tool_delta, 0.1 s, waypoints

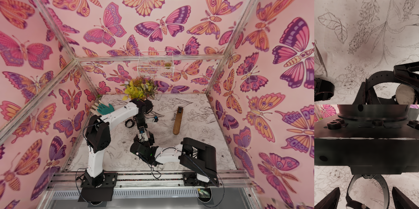R -102 691 301, -22 40 89, 97 -1 25, 81. L -109 696 344, 3 99 -15, 27 -15 -95, 7. Camera 798, -1 77 64, 100 1 0

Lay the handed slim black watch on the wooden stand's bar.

R497502500500499499472 L500500500501500499493
